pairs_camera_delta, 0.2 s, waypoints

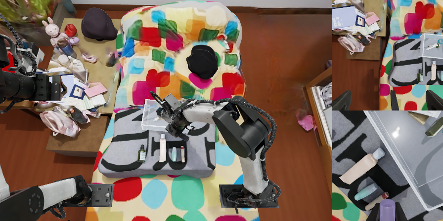R 40 96 889, -15 41 90, 61 -68 40, 19. L -352 -61 556, 0 -3 100, 100 0 0, 94. Camera 964, 1 -45 -89

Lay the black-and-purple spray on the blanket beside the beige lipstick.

R: position x=+20 y=+4 z=+4 rotation rx=+4.9 ry=+6.1 rz=+13.2 grip=-4 | L: position x=+0 y=+0 z=+0 rotation rx=+0.0 ry=+0.0 rz=+0.1
